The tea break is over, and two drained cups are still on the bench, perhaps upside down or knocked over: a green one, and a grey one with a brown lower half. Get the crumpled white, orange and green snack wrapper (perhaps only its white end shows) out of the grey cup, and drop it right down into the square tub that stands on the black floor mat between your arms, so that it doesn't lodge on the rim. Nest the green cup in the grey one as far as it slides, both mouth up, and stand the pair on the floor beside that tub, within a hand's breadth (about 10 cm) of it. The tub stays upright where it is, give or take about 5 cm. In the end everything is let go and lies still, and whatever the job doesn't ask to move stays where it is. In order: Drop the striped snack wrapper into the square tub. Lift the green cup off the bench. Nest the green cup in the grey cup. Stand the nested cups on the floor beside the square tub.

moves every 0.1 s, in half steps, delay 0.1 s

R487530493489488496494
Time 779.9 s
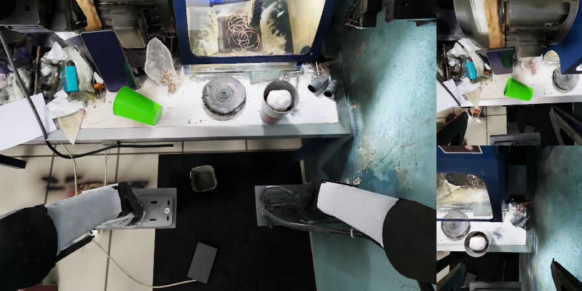C574 R561572323499588547600499505092 L435572321501588547600498500092

R474558486477474491494
R460582477472454486487
R453590472471440482490
R447594469477430483485
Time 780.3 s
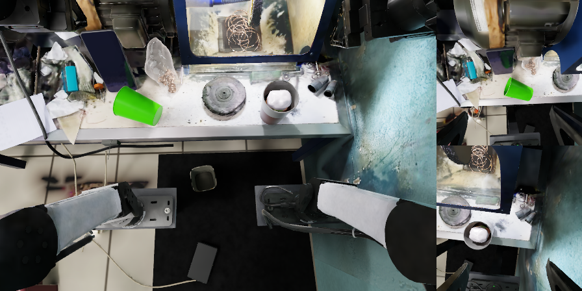C574 R556583320494594534598499519080 L435572321501588547600498500092

R445590468483424484489
R447584469487420483485
R447572471491418484490
R453562482490418481490
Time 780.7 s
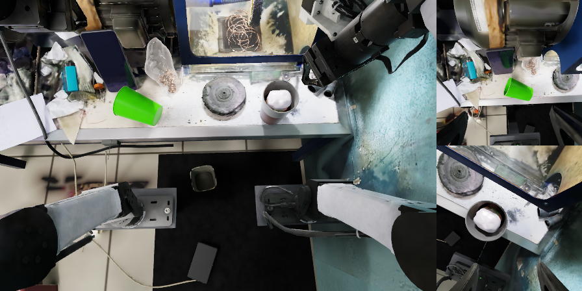C574 R546600315490598517583498555060 L435572321501588547600498500092

R455556491488420479494
R458554506486422479500
R461556512484424478500
R468550516487432483500
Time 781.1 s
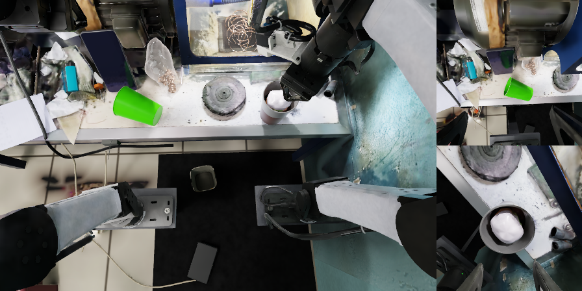C574 R537610314494600505554499584052 L435572321501588547600498500092

R474542515489440485500
R486522509494460491500
R493508507499474496500
R498496510504486499500
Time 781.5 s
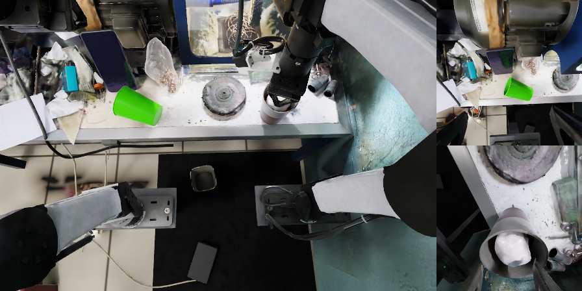C574 R534617315499600496530504595052 L435572321501588547600498500092

R498494510504492499500
R498494508504494499500
R498494508
R496494507
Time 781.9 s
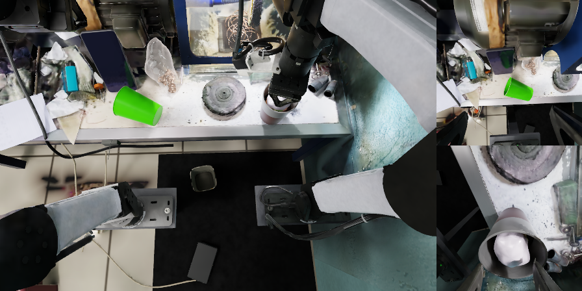C574 R534617315500600496527504596052 L435572321501588547600498500092

R496494507
R497494505
R499494506
R499496504
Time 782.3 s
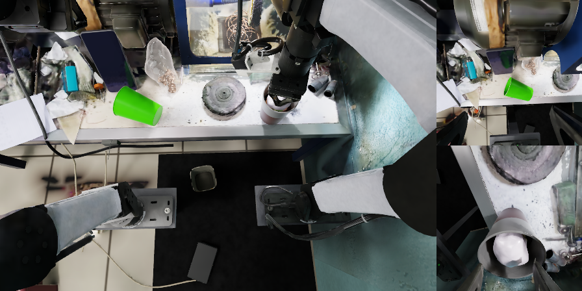C574 R533617315500600497525503597052 L435572321501588547600498500092

hold
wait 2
R506516493496502499500
R511530486
R515540479490502498500
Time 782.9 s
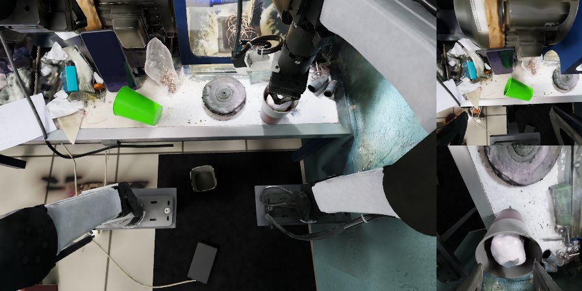C574 R533617316500600499525501597052 L435572321501588547600498500092

R519538469489500496500
R515534477491500496500
R514534482492502498500
R511534484494502499500
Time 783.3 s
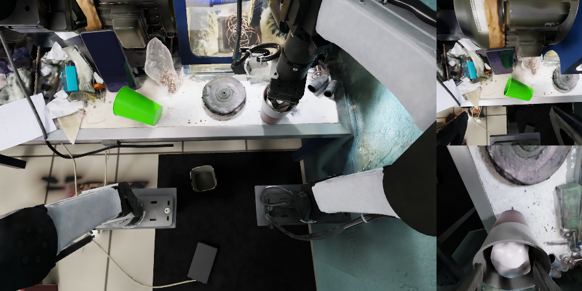C574 R534621315500600498524502597052 L435572321501588547600498500092

R512532482492502498500
R513526486494504499495
R509520494496504499495
R509518498498504500500
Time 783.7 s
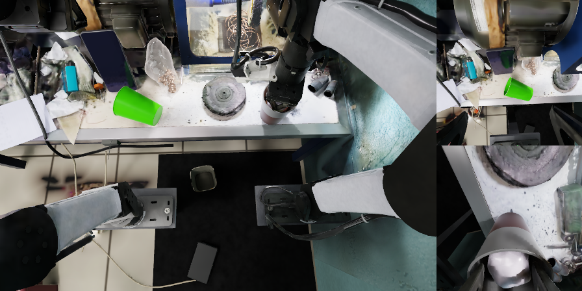C574 R533623316500600499524501597049 L435572321501588547600498500092

R509518494
R510518490494504499500
R513518486492504498500
R513518486492504498495
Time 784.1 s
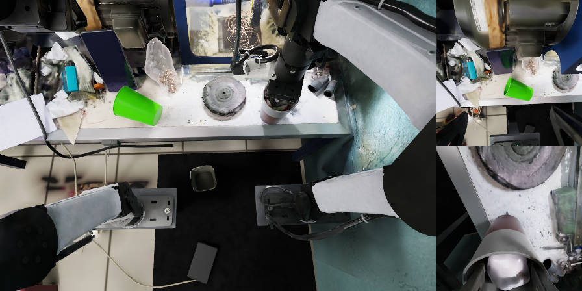C574 R533623317499600501524499597048 L435572321501588547600498500092

R513518486492504498495
R513518486493504496494
R511516486495502497494
R506512489494502499494
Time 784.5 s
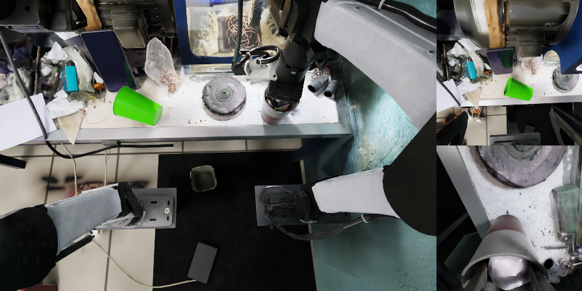C574 R534624317499600500524500597043 L435572321501588547600498500092

R506510491494502499494
R504508491496502499494
R504508493496500499494
R504508493496500499494
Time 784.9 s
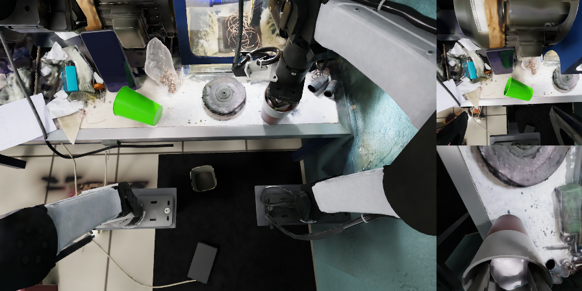C574 R534625316499600500525500597038 L435572321501588547600498500092

R504508493496500499494
R504508493496500499507
R504506493
R506506493
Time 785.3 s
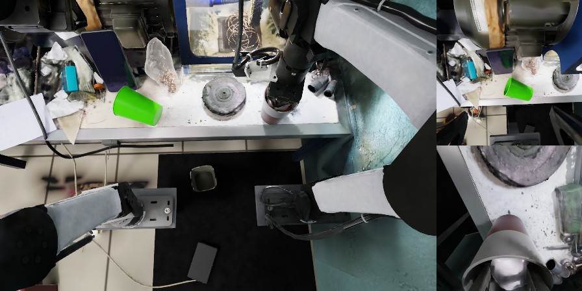C574 R534625316499600500525501597036 L435572321501588547600498500092

R506508493
R506508493
R504508493
R504506493
R504506493
R504508493
R504508493
R498484510502500500500
R493462525506500501500
R492446531510500502500
R492434531512500502500
R494424519514500503500
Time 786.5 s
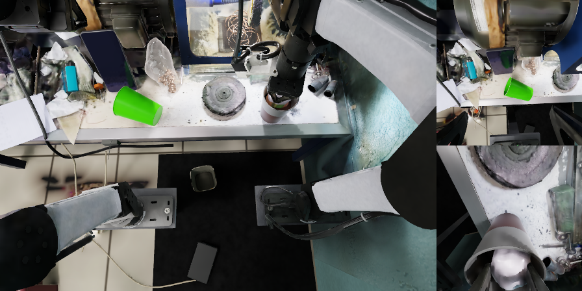C574 R533621318499600500525500597036 L435572321501588547600498500092

R495418513516502503500
R496408507522502504500
R497396505525500507500
R498390502529500508500
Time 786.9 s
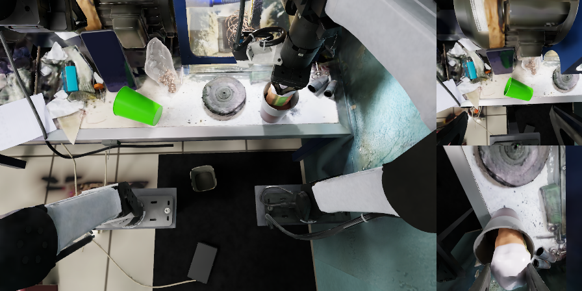C574 R534612318499600502525498597036 L435572321501588547600498500092

R498392500529500508500
R500416492521502506500
R501436486515500505500
R500456490511500504500
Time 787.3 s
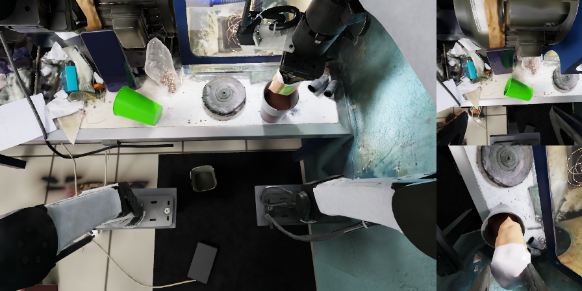C574 R534600317497599511525491596036 L435572321501588547600498500092

R499466496510500502500
R498468502512502502500
R498468502512502502500
R498468502511500504500
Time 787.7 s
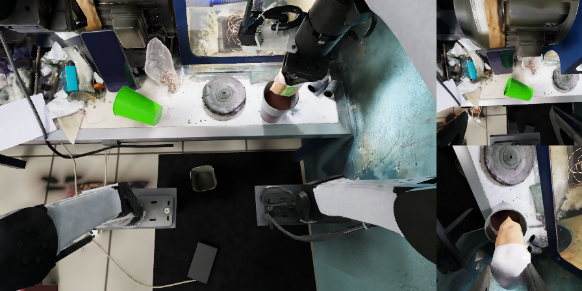C574 R534599316497599510525491596036 L435572321501588547600498500092

R498468502511500504500
R498474502509500504500
R498486500
R498496500
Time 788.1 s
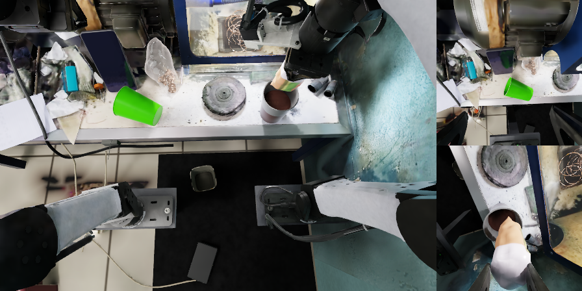C574 R534596316495599515525486596036 L435572321501588547600498500092

hold
hold
R481500484500484498500
R464500468501468496500
R442498445503446496500
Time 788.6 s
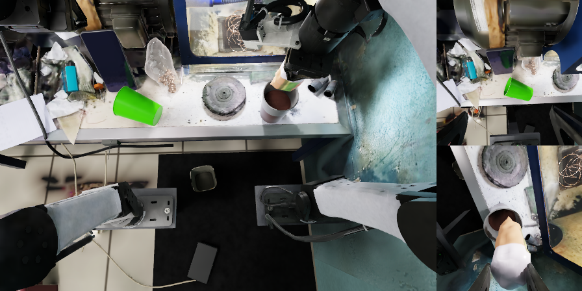C574 R533595316495599516522486596036 L435572321501588547600498500092

R433504431503430496500
R431524418495422497500
R432544414486418497500
R435562417479416494500
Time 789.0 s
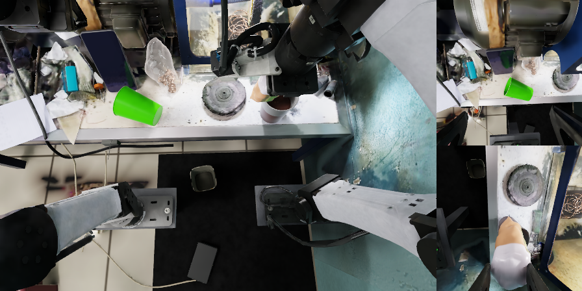C574 R522594306490598517488482598036 L435572321501588547600498500092

R437572420477414493500
R439572428480414490500
R441574439482414486500
R446572444487412483500
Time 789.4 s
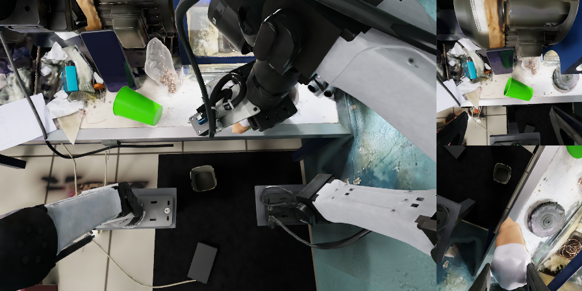C574 R512602294490599505447491584036 L435572321501588547600498500092

R452570447490412480500
R458568446494412480500
R466572448496412481500
R480586449496420481500
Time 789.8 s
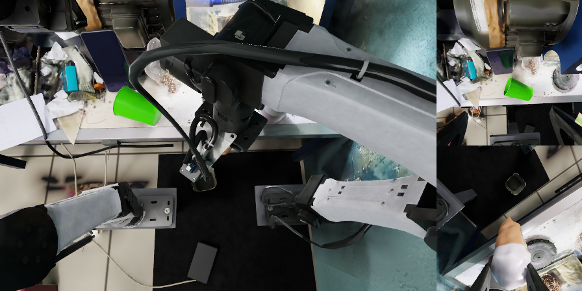C574 R502610286496600499415497553036 L435572321501588547600498500092

R489598453498428481500
R501620465497446485500
R507636477499462487500
R517648485500478488500
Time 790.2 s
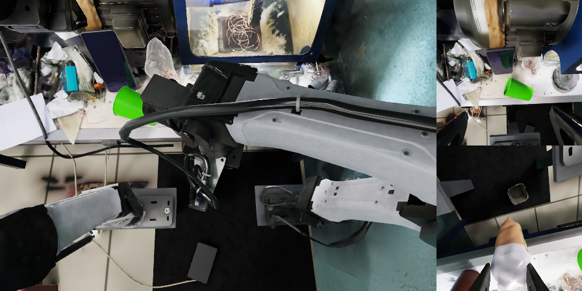C574 R497624280498600500403498522036 L435572321501588547600498500092

R521654486500486490500
R519650490502490492500
R514646493501492494500
R511644494501492494500
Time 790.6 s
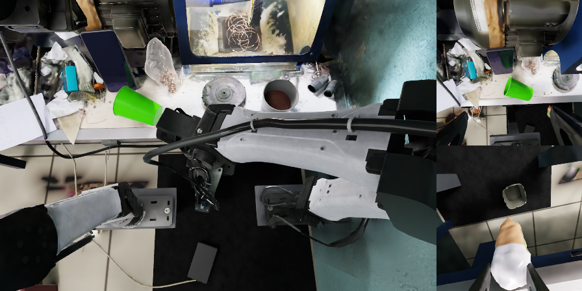C574 R494646281494600503402493517036 L435572321501588547600498500092

R514646493502492492500
R521650488502492490500
R528650485502494490500
R525644489504494491500
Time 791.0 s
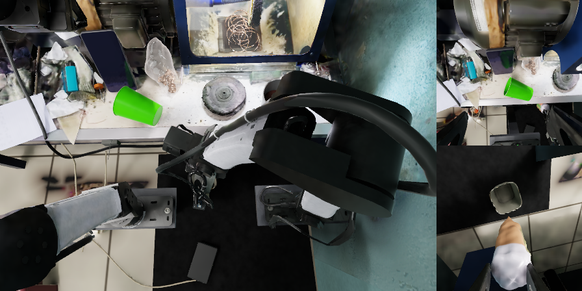C574 R489669283488599508402487515036 L435572321501588547600498500092

R518636491506494493500
R514614493507494493500
R513598495507494493500
R509560496505494495500
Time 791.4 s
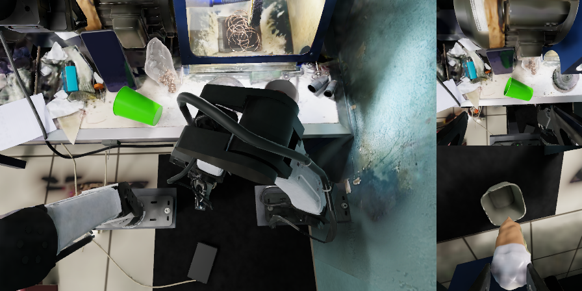C574 R487689284486598512402484513036 L435572321501588547600498500092

R513532495503496495500
R518516491501496494500
R517514489501496494500
R519514490499496494500
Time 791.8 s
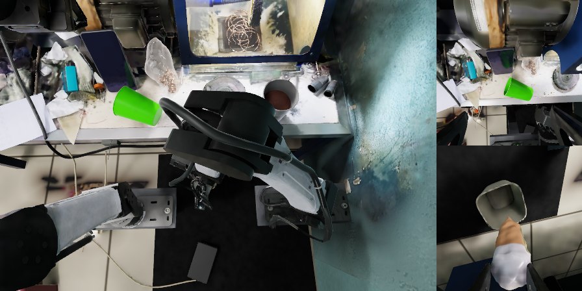C574 R487693284485598514402483513036 L435572321501588547600498500092

R519514490499496494500
R518512491499496494500
R516508491
R511506494
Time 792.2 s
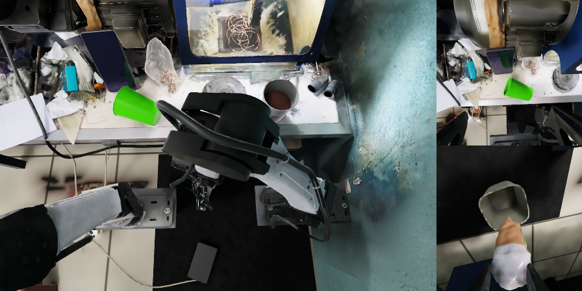C574 R487694284487598514402485512036 L435572321501588547600498500092

R511504494
R509502498
R505500497
hold
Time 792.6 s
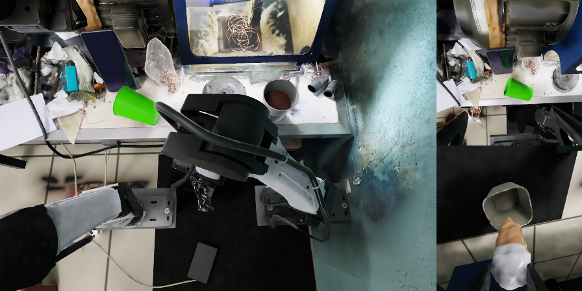C574 R489694283488598514402486511036 L435572321501588547600498500092

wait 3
R493516493
R485532485
R483546484
R479542492
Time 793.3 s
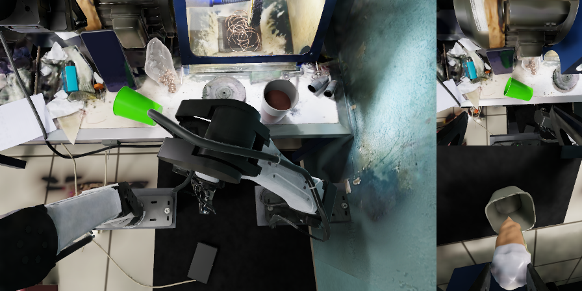C574 R489698281489599513401488508036 L435572321501588547600498500092

R478534499501506504500
R481526502501506504500
R483522505501506504500
R485520505499506504500
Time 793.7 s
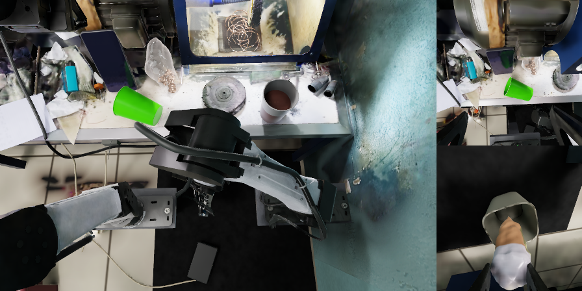C574 R488704280489599513401488508036 L435572321501588547600498500092

R485518505
R487518505
R485516505
R487518503
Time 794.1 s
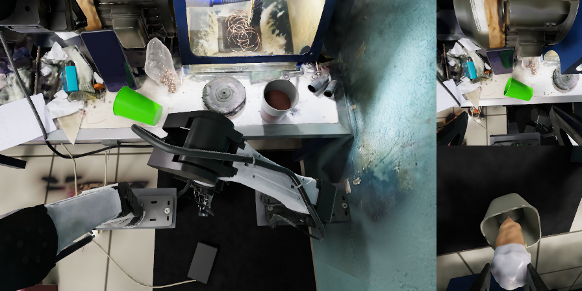C574 R488707280489599513401488509036 L435572321501588547600498500092

R487512503
R487506505
R485502505501504504526
R485500505501504504526
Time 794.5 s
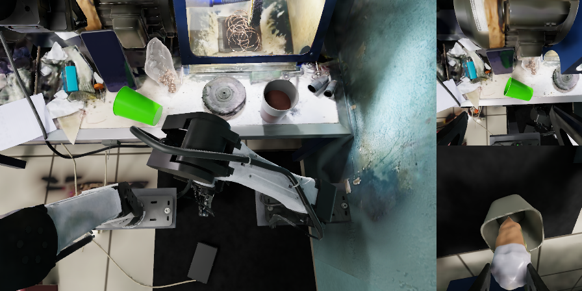C574 R488709279489599513401488509042 L435572321501588547600498500092

R487500505499504504514
R487500503
R489500504
R495502503
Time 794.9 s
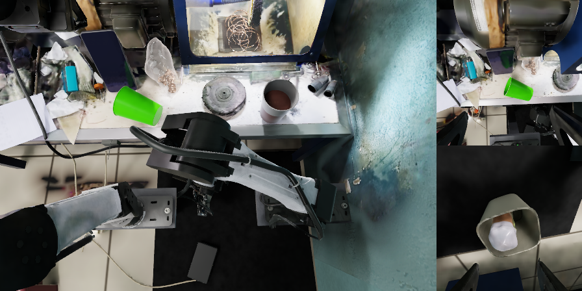C574 R487709280488598514401487509061 L435572321501588547600498500092

R498502502
hold
hold
hold
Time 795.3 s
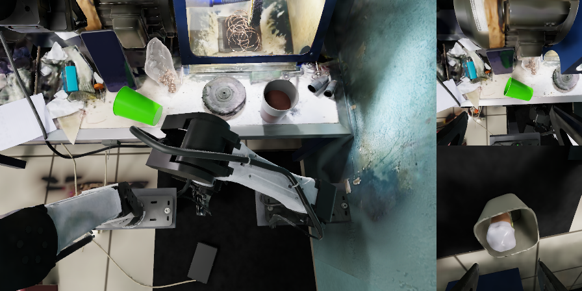C574 R486709280488598514401486510061 L435572321501588547600498500092

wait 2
R508472500498500498500
R516442499497500495500
R524400503495502497500
R516368510494502501500
R510356510493502505500
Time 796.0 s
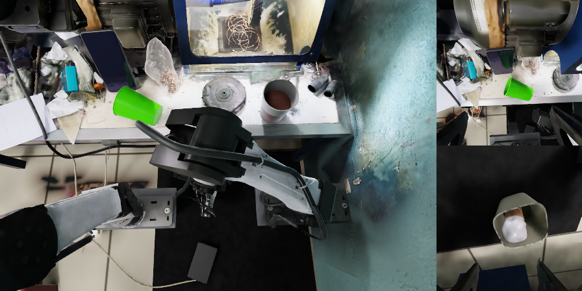C574 R492700279495599511401494512061 L435572321501588547600498500092

R511358506493500505500
R510360502493498505500
R506360501493498505500
R493356503494498507500
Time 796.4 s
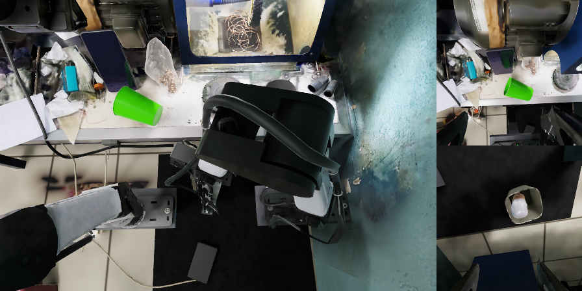C574 R496677280500600507401499514061 L435572321501588547600498500092

R476350507496498511500
R456342515499498516500
R452336517500498518500
R465340513499500516500
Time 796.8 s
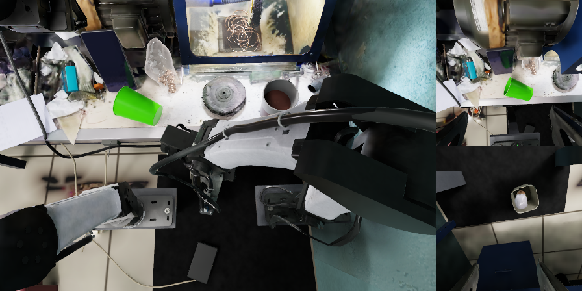C574 R497653280503600503401502515061 L435572321501588547600498500092

R475346511497502516500
R488366520499514516500
R494384529499526516500
R502410547500546518505
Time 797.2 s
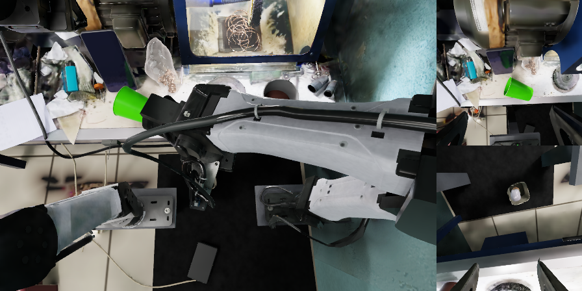C574 R495631282501600502402501519061 L435572321501588547600498500092

R506426560502562521505
R514432568502574521506
R518432569501580523500
R522430570503582523505
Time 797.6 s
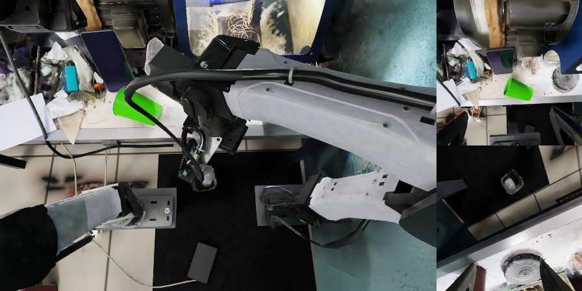C574 R497621292496600503413495549068 L435572321501588547600498500092

R527430567505582526500
R534428564505582526505
R540428561505582526500
R545426560505582526505 L510534502489486496500
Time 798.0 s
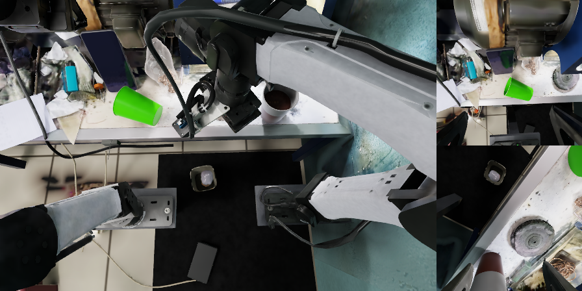C574 R503613304490599508443488581074 L435572321501588547600498500092

R547426557505582526500 L522570503475474491500
R553426552507582526505 L534600505468454489500
R557426549507582526500 L537610508465440491500
R562424544508582528505 L538608502469426500500
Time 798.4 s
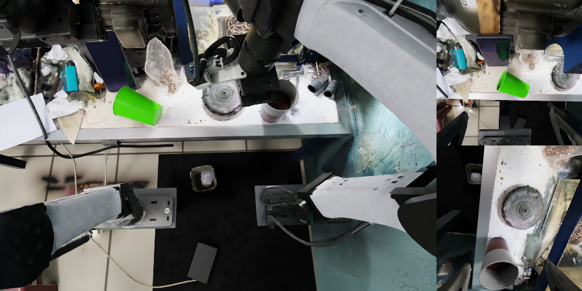C574 R512604315487598515484483597080 L440584321501594535599494511092

R565424540508582528500 L535606497474420507500
R569424533508582528505 L533600488482416517500
R570424529511582527500 L530596484489416522500
R571424523513582527505 L525590479498418528500
